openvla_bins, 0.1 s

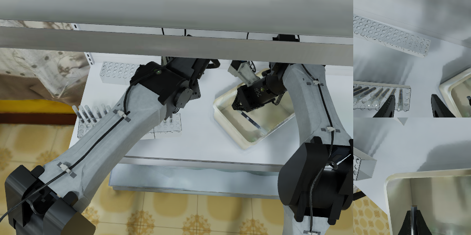R 173 -34 714, -43 32 84, 81 -28 52, 9. L -2 -79 639, -1 -17 99, 97 -22 -3, 49. Camera 711, 0 -46 -89

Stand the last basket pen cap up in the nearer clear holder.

127 129 129 115 139 157 4 133 128 126 133 136 121 137
